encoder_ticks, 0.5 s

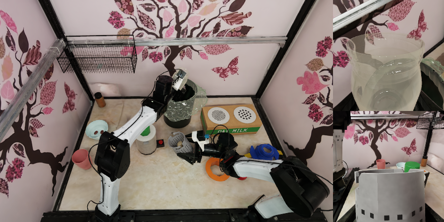R joints 32 85 29 54 -47 0, 247 0 223, 18 98 -1, 98 -18 -1, 76. L joints -30 116 104 -2 -5 21, 543 4 322, 89 -40 -23, -46 -80 -38, 74. Camera -132 62 905, 65 0 -76, -2 -100 -1
2414,3014,2377,2667,1514,2045,76,1704,3364,3228,2029,1990,2283,74

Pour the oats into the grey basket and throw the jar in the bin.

2414,3014,2377,2667,1514,2045,35,1723,3379,3228,2091,2056,2267,33
